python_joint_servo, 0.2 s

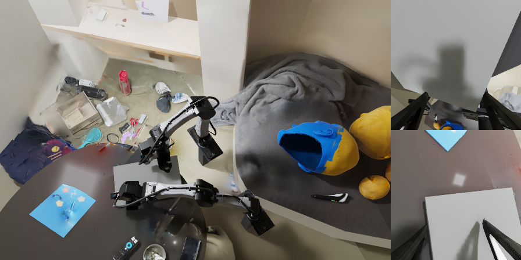R joints 145 148 138 -46 11 -14, -497 159 28, -35 47 -81, 47 84 28, 92. L joints 175 86 58 -63 -16 15, -249 203 38, -2 -28 -96, 34 90 -27, 92. Camera -489 -466 1821, 23 38 -90, 85 -53 0
right.servo_j([2.528, 2.585, 2.403, -0.799, 0.198, -0.244])
right.gripper.move(0.092)
left.servo_j([3.056, 1.506, 1.020, -1.093, -0.274, 0.269])
left.gripper.move(0.092)

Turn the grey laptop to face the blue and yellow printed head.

right.servo_j([2.556, 2.574, 2.420, -0.817, 0.225, -0.204])
right.gripper.move(0.091)
left.servo_j([3.007, 1.500, 1.049, -1.127, -0.283, 0.221])
